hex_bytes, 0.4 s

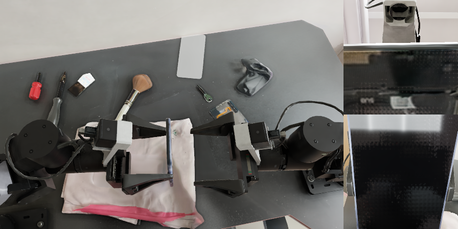R 49 469 137, -100 -2 -3, -3 0 100, 92. L -13 448 136, 100 -2 3, 3 -2 -100, 76. Camera 667, 0 91 42, 100 0 0

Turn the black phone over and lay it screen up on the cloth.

81A80A80B7F68158010017F37FA8057FB7F880052D
